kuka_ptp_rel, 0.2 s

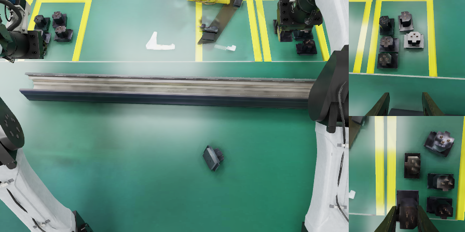R joints -3 145 141 -64 -3 -4, 577 -245 83, 38 4 -92, 5 -100 -2, 29. L joints 26 119 94 -30 12 21, 494 432 105, 60 5 -79, 4 -100 -4, 45. Camera -5 1 699, 44 7 -89, 4 -100 -6

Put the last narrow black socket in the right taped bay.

R: PTP_REL {A1 -0.42, A2 2.20, A3 0.44, A4 -0.15, A5 0.05, A6 0.12}
R: GRIP(0.0)
L: PTP_REL {A1 0.09, A2 0.11, A3 0.22, A4 -0.27, A5 0.20, A6 -0.02}
L: GRIP(45.9)
